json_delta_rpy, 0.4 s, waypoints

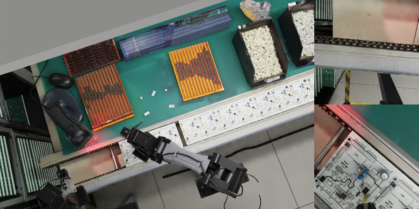R 240 45 48, 19 34 -92, 64 -75 -15, 6. L 142 320 104, 16 2 -99, 10 -100 0, 30. Camera 149 -5 1337, 18 -6 -98, -33 -94 0

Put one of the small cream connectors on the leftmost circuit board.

{"right": {"position": {"x": 0.7, "y": 56.2, "z": 11.0}, "rotation": {"roll": 11.6, "pitch": -22.8, "yaw": -0.2}, "grip": 0.01}, "left": {"position": {"x": 0.2, "y": -0.3, "z": 0.1}, "rotation": {"roll": 0.0, "pitch": 0.0, "yaw": -0.1}, "grip": 0.33}}
